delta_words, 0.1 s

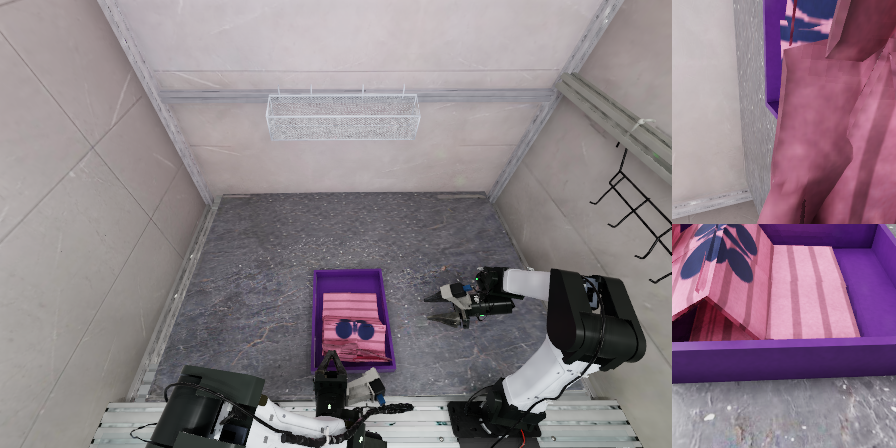R 257 721 296, -94 33 4, 4 -1 100, 47. L -10 686 170, 2 32 95, -1 95 -32, 10. Camera 801, 0 77 64, 100 0 0

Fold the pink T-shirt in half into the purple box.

R right 0 tipaway 0 open 1 L left 10 up 42 near 18 tipnear 10 tipleft 4 close 10
